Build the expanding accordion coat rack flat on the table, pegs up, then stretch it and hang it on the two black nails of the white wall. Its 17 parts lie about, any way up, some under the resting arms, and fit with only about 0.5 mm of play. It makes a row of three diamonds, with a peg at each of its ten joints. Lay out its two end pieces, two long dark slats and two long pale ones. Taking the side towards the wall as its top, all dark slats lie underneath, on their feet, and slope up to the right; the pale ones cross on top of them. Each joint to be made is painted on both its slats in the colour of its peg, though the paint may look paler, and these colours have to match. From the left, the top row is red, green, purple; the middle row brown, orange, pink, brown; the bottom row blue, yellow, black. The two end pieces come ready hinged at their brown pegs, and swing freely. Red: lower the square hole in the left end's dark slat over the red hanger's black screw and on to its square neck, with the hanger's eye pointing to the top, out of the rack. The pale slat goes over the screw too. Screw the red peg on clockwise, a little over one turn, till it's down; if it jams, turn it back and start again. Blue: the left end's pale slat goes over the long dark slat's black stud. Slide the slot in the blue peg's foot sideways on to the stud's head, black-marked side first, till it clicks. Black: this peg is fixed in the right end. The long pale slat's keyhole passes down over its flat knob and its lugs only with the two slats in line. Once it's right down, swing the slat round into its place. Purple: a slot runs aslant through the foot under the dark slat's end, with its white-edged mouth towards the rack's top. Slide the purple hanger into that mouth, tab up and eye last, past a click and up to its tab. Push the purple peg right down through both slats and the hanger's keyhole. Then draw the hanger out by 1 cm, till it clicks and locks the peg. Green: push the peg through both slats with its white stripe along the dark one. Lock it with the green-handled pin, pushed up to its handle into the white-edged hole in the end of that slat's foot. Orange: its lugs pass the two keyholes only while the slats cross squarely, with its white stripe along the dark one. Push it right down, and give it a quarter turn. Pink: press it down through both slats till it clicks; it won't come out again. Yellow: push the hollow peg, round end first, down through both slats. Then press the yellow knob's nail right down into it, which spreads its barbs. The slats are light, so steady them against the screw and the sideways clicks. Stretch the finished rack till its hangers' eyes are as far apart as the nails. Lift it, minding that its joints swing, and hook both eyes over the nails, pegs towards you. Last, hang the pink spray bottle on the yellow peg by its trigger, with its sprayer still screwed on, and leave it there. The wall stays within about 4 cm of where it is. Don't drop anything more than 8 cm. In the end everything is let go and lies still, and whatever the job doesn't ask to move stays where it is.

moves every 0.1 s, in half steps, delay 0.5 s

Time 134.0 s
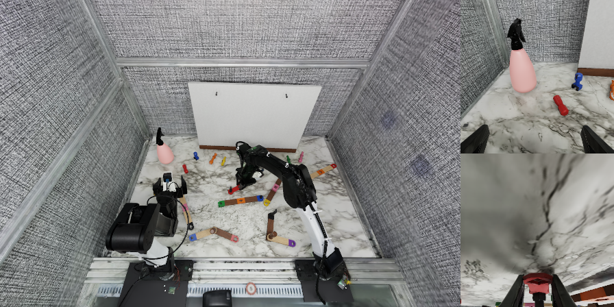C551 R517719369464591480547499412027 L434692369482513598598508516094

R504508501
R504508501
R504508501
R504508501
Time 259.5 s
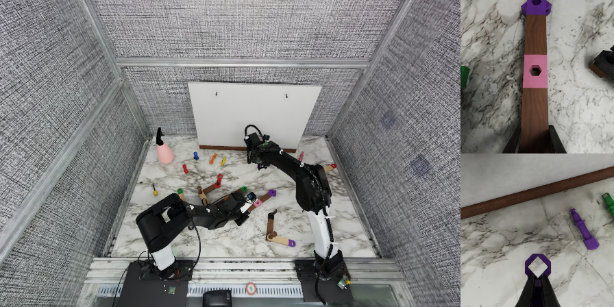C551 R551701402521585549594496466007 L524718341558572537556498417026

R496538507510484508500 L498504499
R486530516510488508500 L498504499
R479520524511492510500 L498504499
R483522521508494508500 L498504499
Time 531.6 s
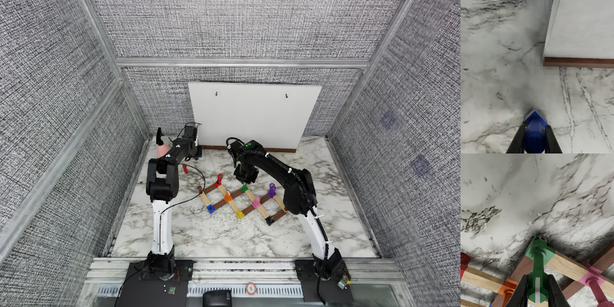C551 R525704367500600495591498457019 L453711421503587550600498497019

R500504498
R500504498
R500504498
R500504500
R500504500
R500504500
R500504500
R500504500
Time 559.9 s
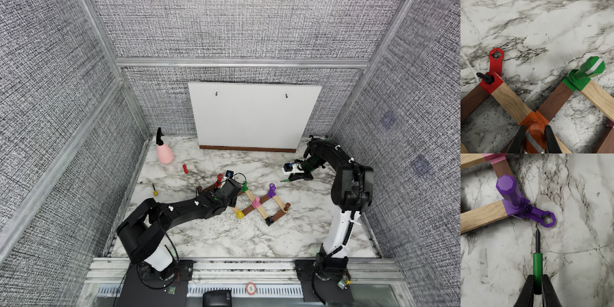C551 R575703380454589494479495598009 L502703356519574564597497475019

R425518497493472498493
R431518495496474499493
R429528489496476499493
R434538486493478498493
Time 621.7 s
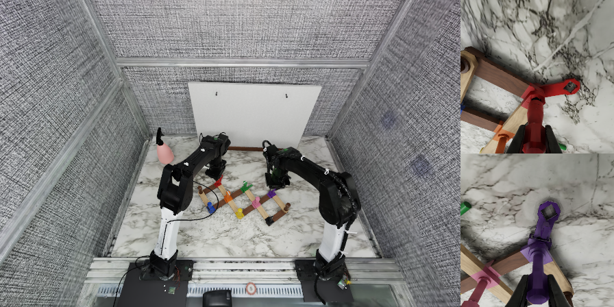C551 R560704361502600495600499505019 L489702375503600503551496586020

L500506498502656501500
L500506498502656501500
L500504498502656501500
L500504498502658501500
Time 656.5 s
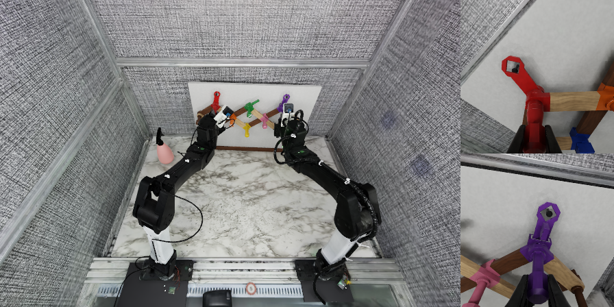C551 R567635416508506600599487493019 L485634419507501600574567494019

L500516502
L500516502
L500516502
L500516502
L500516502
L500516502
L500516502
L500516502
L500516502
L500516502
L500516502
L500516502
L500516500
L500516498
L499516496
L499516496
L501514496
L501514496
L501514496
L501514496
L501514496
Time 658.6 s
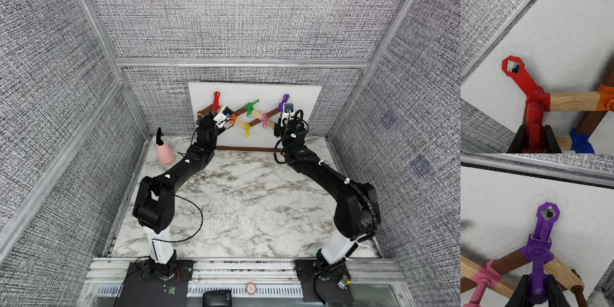C551 R567635416507505600599487493019 L485634419507500600574567494019

R504496499 L501510496
R504494499 L501504496
R501494498 L501502496
R501494498
R501494498 L501500496
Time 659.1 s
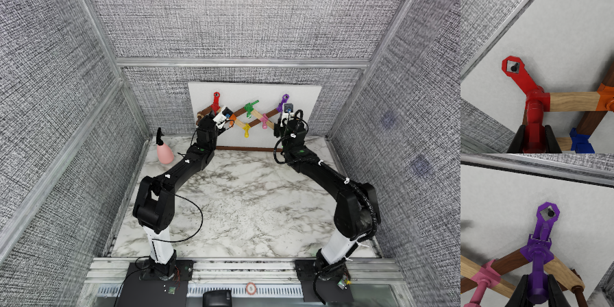C551 R566635416507506600599486494019 L485636419507501600574567494019

R504494499
R502494500
R501494498
R501494498
R501494498
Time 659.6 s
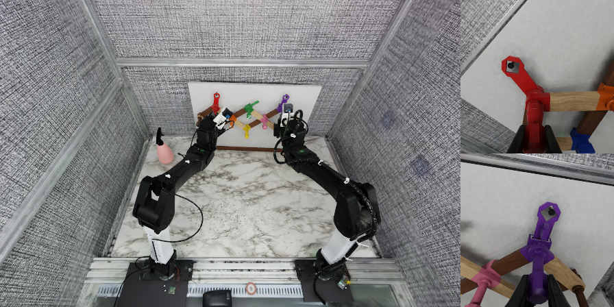C551 R566635416507506600599486494019 L485636419507501600575566494019

R501494498
R501494498
R501494498
R500496498
R500496498
R501496498
R502496500
R502496500 L499500504
R500496500 L500500506
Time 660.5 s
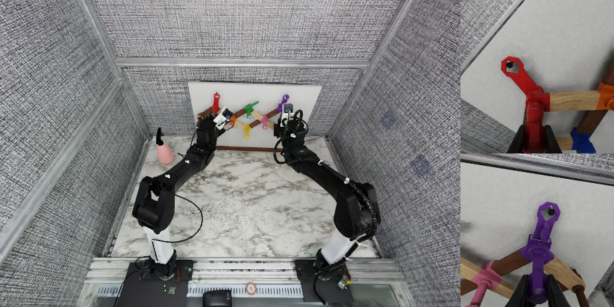C551 R566635416507506600599486494019 L485636419508502600574567493019

R500496502 L499498511
R500496502 L502498514
R501494504 L502498516
R501494504 L501496520
R501494504 L501498520
R503496503 L501500520
R503496503 L501502518
R503498503 L503504518
R503498503 L503504518
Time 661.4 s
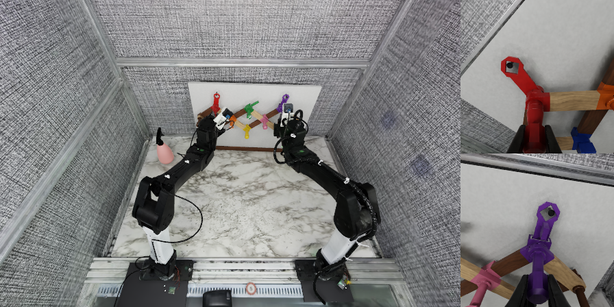C551 R566635416507506600599486494019 L485636419508502600574567493019

R503500503 L502506516
L501508512
L500506508
L499504504
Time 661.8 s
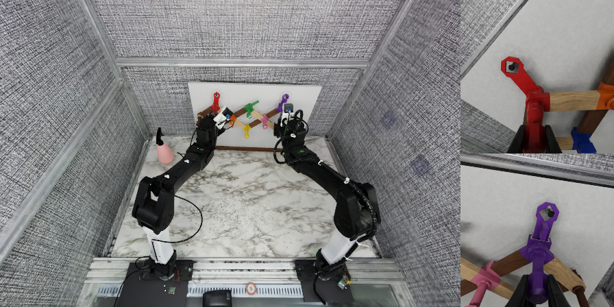C551 R566635416507505600599487494019 L485635419508502600573568493019

R499504502
R499504502
R499504502
R498502500
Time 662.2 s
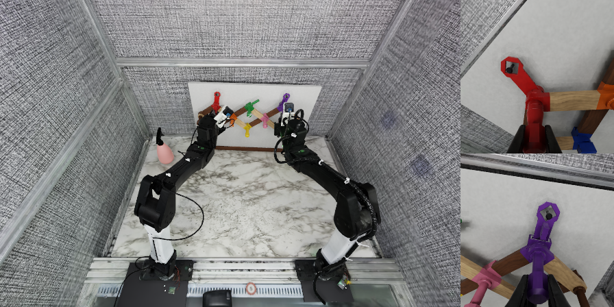C551 R567634417507505600599487493019 L485636421508502600574567493019

R497504505 L497500503
R498506509 L498498507
R498508509 L498500509
R498510509 L500500508
R500514506 L501504504
R499516504 L500506502
R500518502 L502508500
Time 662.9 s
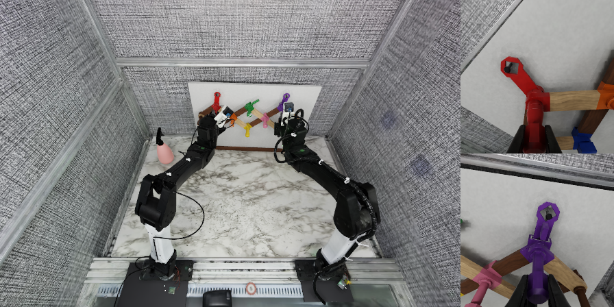C551 R567634417507505600599487493019 L485636422508502600574567493019

R500522502 L502512500
R500522500 L502512500
R500524500 L501514498
R502526500 L501514498
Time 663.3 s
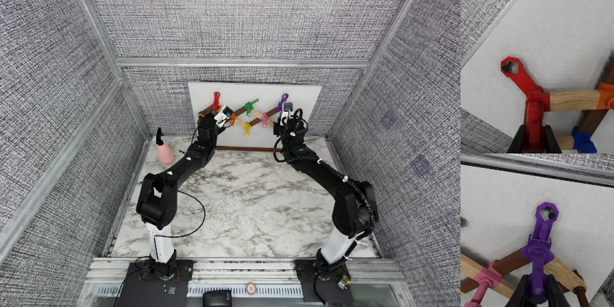C551 R566635418507505600599487494019 L485637423508502600574567493019

R500526500 L501514498
R502526500 L501514498
R502526500 L501514498
R500524500 L501512498
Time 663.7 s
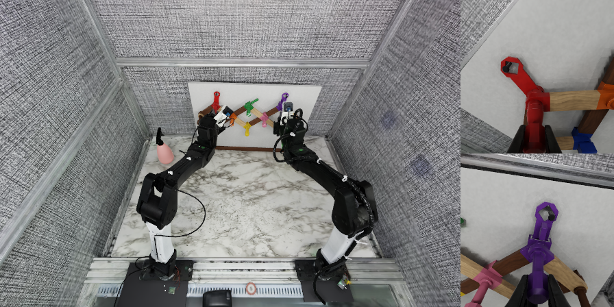C551 R566635419507504600599487494019 L485637423508501600574567494019

R500520500 L501510498
R500520500 L502510500
R500518500 L502510500
R500518500 L502510500
R500516500 L502508500
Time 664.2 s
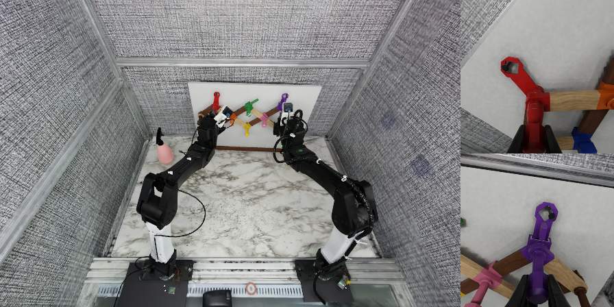C551 R566635418507503600599488494019 L485637423507500600574567494019

R500514500 L502508500
R500514500 L502508500
R498512500 L502508500
R500512500 L502508500
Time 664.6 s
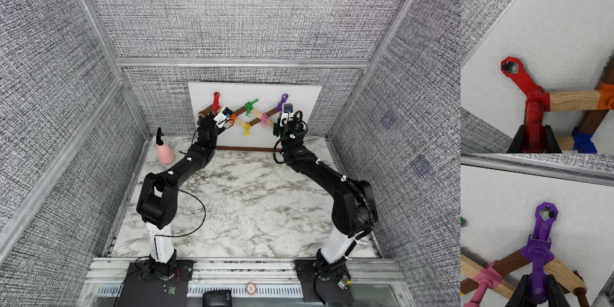C551 R566636418507503600599488494019 L485637423507500600574567494019

R500512500 L502508500
R498510500 L502508500
R498508500 L502508500
R498506500 L502508500
R498504500 L502508500
L502508500
L500508500
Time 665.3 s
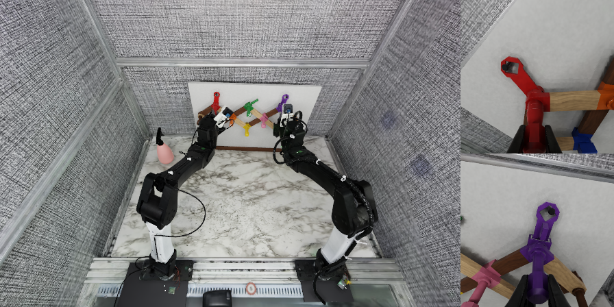C551 R567637418507504600599487493019 L485637423507500600574567495019

L500508500498500532490
L500508500499500562490
L502508500499500560490
L504508499498500550490
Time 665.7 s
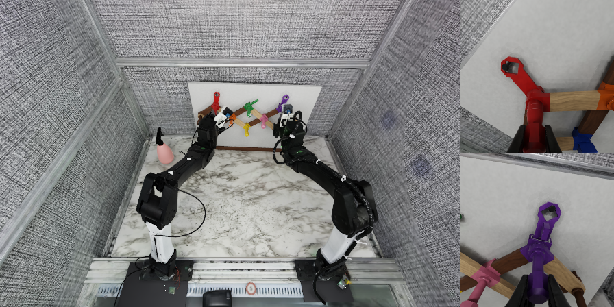C551 R567637418508505600599487493019 L485637423507500600574567495019

L504508499497500536490
L502508500497500528490
L500508500498500523490
L500508500497500521490
L502508500497502519490
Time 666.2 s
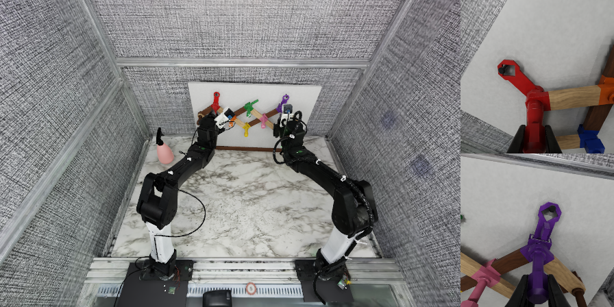C551 R567637418507505600599487493019 L484637423507500600563578495019

L502508500498502515490
L502508500497502511490
L504508499496502509490
L504506499497502505490
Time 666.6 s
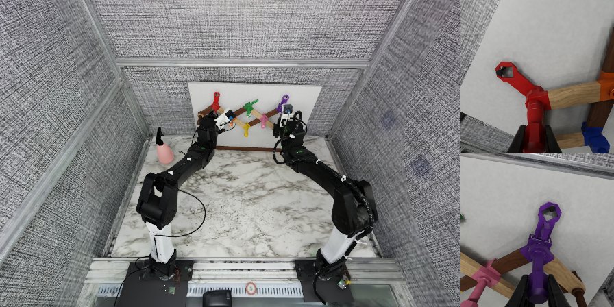C551 R567637418507505600599487493019 L484637423507500600559581496019

L502506500
L502506500
L502506500
L502506500
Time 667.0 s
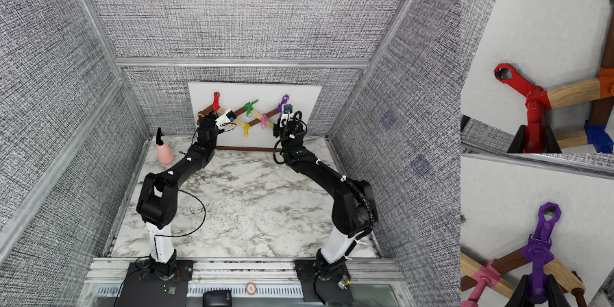C551 R567637418507505600599487493019 L484637423507501600555584496019

L500504500
L498504500
L500504500
L500504500
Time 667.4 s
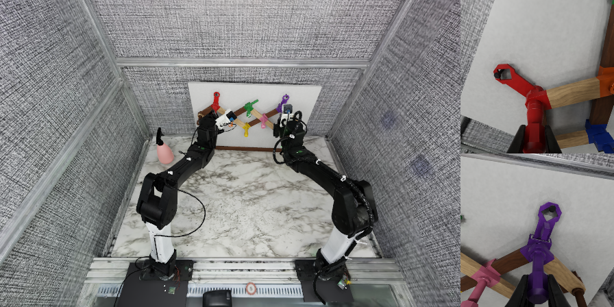C551 R567637418507505600599487493019 L484637423507501600554584495019

L500504500
L498504500
R500502500500500500524 L498504500498498500524
R500502500500500500524 L500504500498498500524
R500500500500500500520 L500500500501498496517
L496482501507498488500
R500494500 L498482500507498488500
R502494500 L498482500507498488500
R500494500 L498482500507498488500
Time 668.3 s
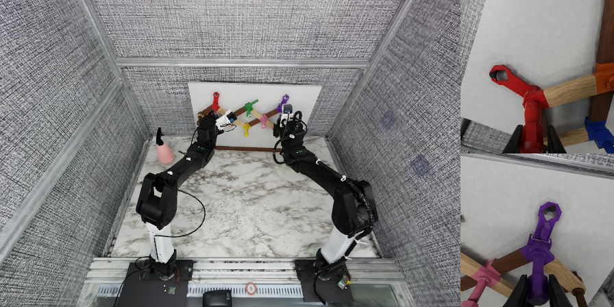C551 R567638418507505600599487493041 L485640423508506600548587491041

R500494500 L498482500506498490500
R500494500 L498482500507498494500
R500494500 L498482500507498496500
R500494500 L499482502508500498500
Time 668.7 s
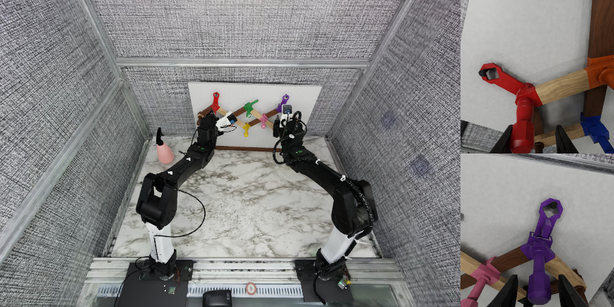C551 R567638418507506600599486493042 L485640423508506600549587491042

R500494500 L500484502506500499500
R500496500 L500488500
R500496500 L500492500
L498494500
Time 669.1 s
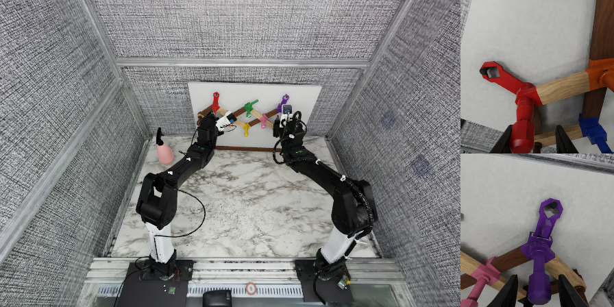C551 R567638418507506600599486493042 L485640423508505600552585491042

L499496502
L500496502
hold
hold
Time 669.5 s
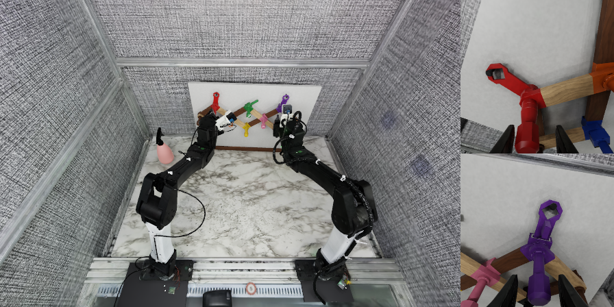C551 R567638418507505600599487493042 L485639423508503600553585493042

R496500476 L500498477
R493500456 L500498459
R493500442500498500500 L500500444
R497486447 L499484449
R502470452507500502500 L502482452
R508470457507504502500 L499484457
R506482457 L493486458
